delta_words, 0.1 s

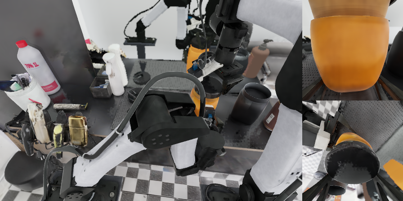R 204 358 418, -2 100 2, -41 -3 91, 90. L 171 487 385, 17 3 99, 99 2 -17, 90. Camera 539, -3 72 69, 100 4 0

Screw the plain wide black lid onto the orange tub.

R right 1 down 14 away 2 tipnear 2 tipright 1 close 6 L right 0 close 6
